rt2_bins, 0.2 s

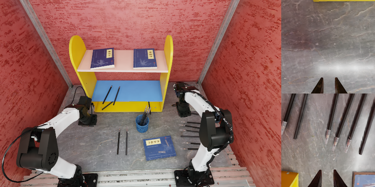R 333 -305 115, 7 -19 -98, -99 -9 -6, 19. L 310 281 79, 23 0 -97, -1 -100 0, 19. Camera -125 -22 855, 66 -2 -75, -3 -100 0

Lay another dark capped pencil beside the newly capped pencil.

0 140 113 118 128 132 113 203 128 128 128 128 128 128 202
